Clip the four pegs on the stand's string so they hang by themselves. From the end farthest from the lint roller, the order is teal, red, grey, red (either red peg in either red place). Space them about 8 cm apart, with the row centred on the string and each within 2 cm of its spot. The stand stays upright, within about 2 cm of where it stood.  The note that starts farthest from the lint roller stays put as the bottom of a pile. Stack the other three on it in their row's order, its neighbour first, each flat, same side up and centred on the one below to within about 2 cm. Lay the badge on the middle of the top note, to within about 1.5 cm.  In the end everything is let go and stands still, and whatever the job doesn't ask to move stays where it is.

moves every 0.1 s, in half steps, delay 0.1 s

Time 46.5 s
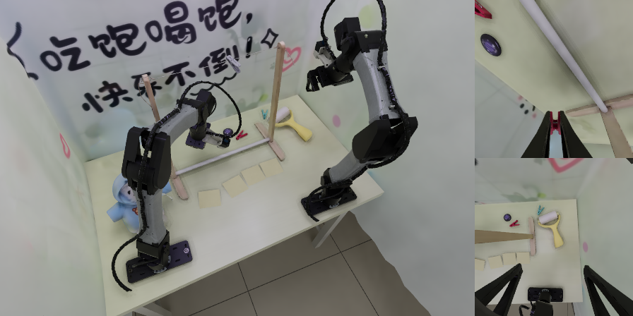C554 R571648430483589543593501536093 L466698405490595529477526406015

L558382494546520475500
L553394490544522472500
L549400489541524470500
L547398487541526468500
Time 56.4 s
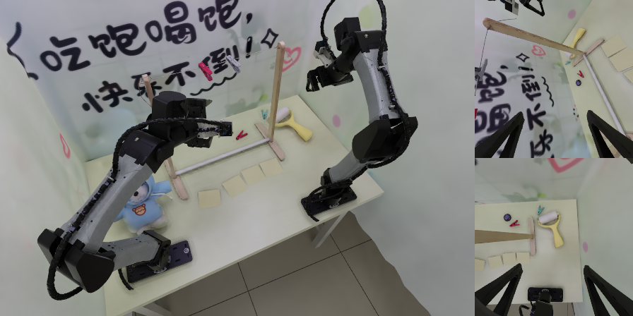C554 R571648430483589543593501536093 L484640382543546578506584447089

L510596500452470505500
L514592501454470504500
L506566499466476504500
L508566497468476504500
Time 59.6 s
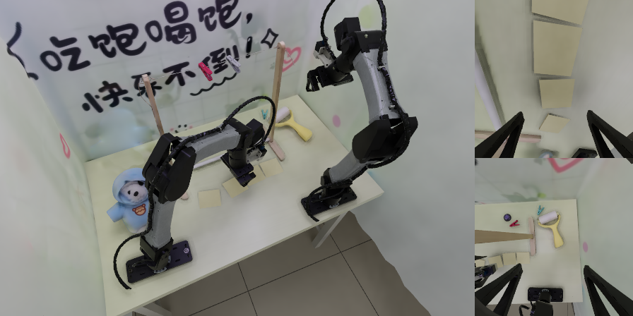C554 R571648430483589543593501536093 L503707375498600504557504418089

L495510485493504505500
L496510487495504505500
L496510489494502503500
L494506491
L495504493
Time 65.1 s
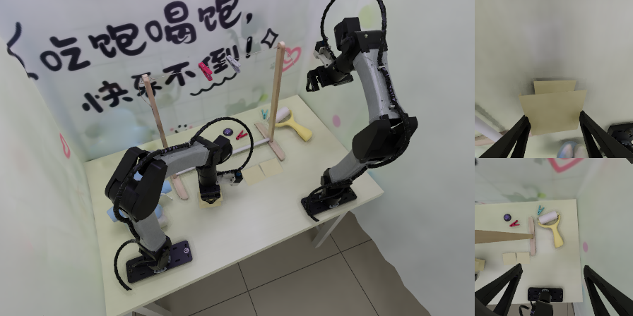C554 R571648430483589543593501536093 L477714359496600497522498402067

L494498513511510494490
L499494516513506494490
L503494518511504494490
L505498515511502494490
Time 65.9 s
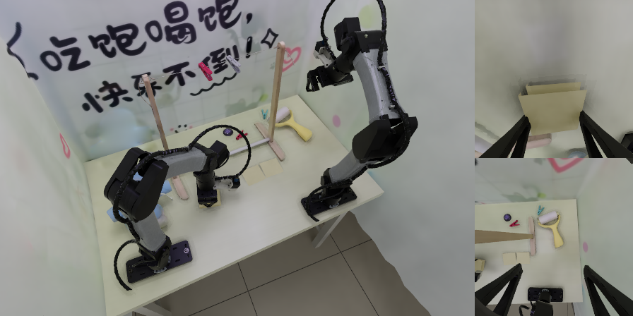C554 R571648430483589543593501536093 L476719359497600500516500401067

L502494512506500497490
L502494510
L501494508
L499494508
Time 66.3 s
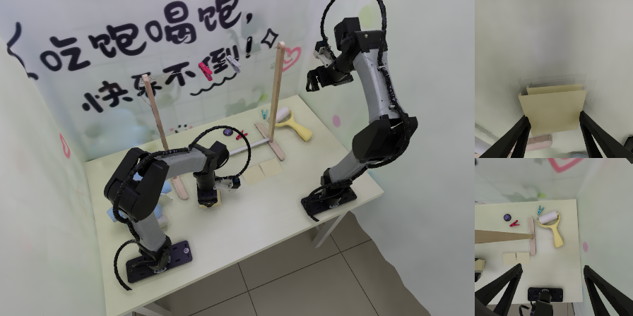C554 R571648430483589543593501536093 L476719359498600501516501401067

L499492508
L501492506
L501492506
L503492506
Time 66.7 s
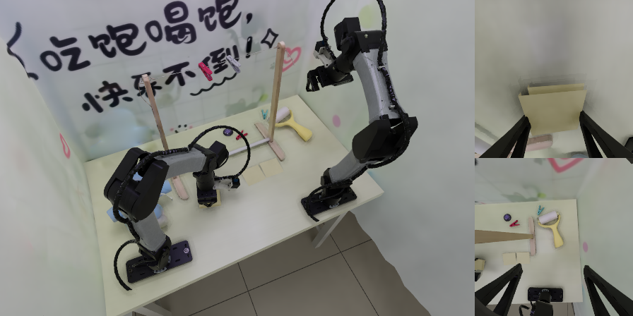C554 R571648430483589543593501536093 L476719359498600501516501401067

L503492506
L503494506
L503494506
L503494504
L503494504
L501496504
hold
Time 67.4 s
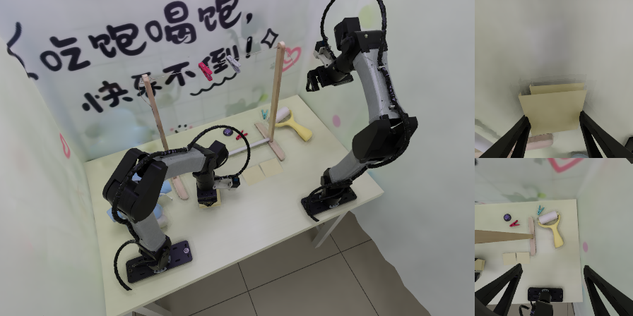C554 R571648430483589543593501536093 L476719360498600502516502401067

hold
hold
L500500502500500500517
L500500500500500500517
L500500500500500500512
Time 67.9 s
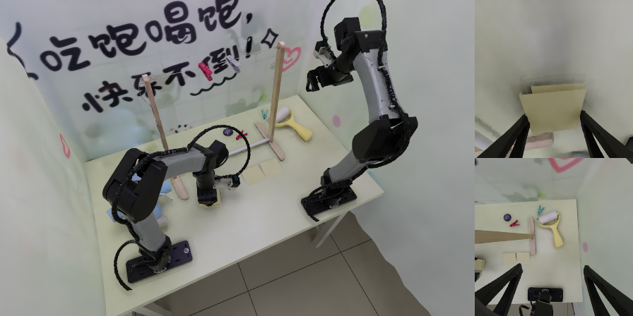C554 R571648430483589543593501536093 L476718360498600502516503401076

hold
hold
hold
L500478500
L500456500
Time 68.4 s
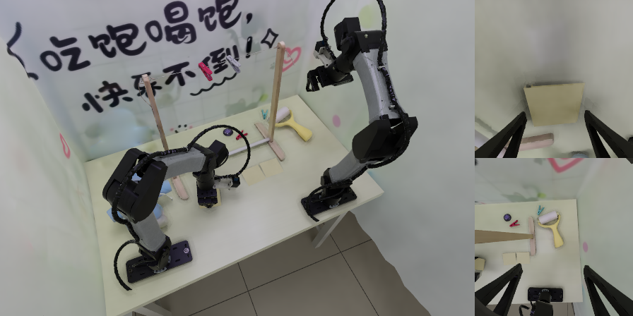C554 R571648430483589543593501536093 L476718360498600502516503401082

L516442509498496502500
L527440515496492503500
L545458522492488503500
L557482520489484506500
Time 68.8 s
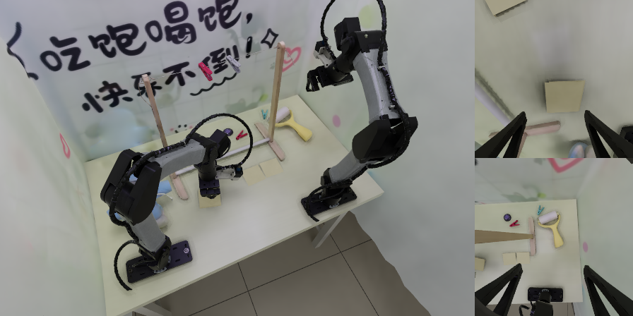C554 R571648430483589543593501536093 L480708366501600507518507402082

L553504513485484509500
L558510516485482509507
L561508521487480508507
L563508523491480506500
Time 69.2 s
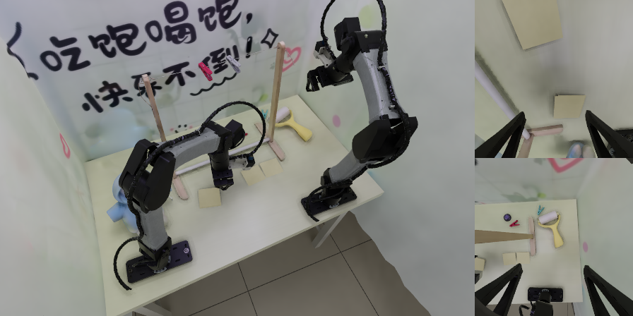C554 R571648430483589543593501536093 L490705372500600505524505403086

L565514523491480506500
L565520521491478508500
L563522521491480508500
L558520518491480508500
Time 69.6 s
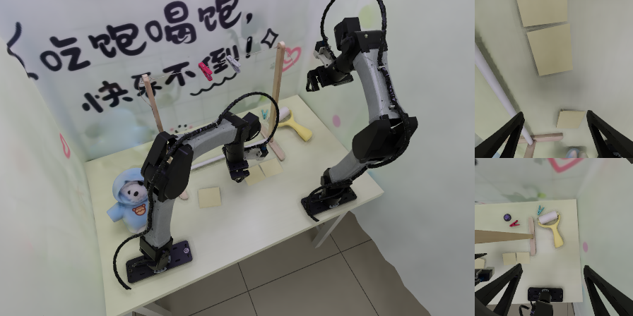C554 R571648430483589543593501536093 L502704379500600505532504405088

L548514510491482508500
L542512507491484506500
L531514501491486508500
L524524496491488508500
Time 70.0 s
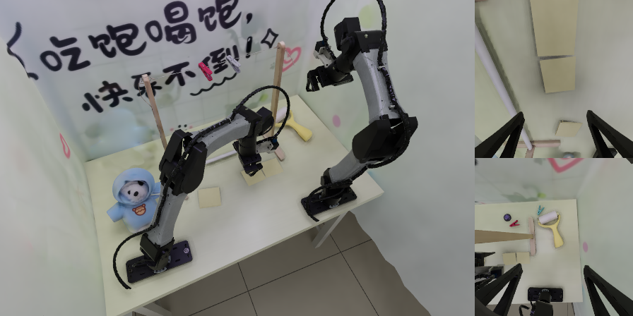C554 R571648430483589543593501536093 L512703385500600505539505408088

L519532492491490508500
L517536491491492508500
L517534491493494507500
L517532493493494505500
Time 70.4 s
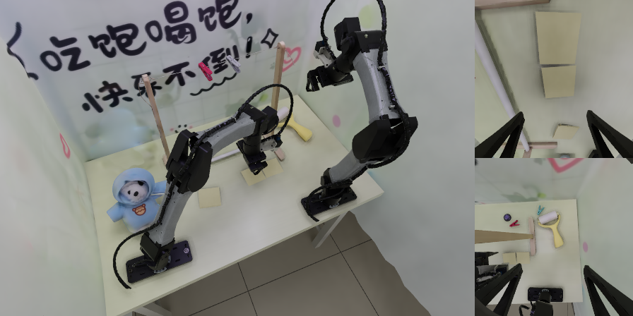C554 R571648430483589543593501536093 L515704386500600504542504410088

L517530493495494505500
L517532495495494505500
L513532494495496505500
L508530490493496507500
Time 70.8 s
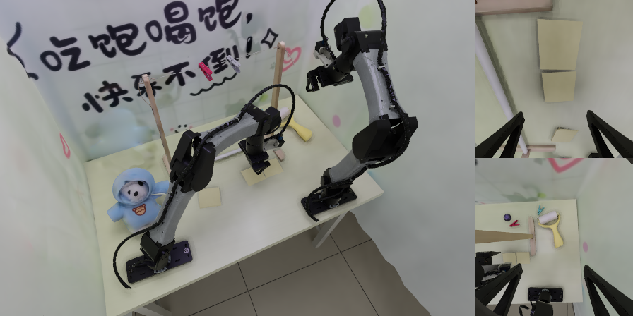C554 R571648430483589543593501536093 L517705387500600504544504410088

L504528489493498507500
L504524489495498507500
L504526487495498505500
L502526487495498505500
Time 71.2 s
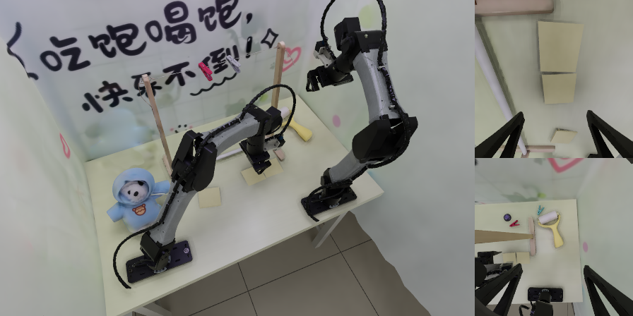C554 R571648430483589543593501536093 L518705388500600504545504411088

L502524489495500505500
L499520492495500505500
L497512494
L497504496
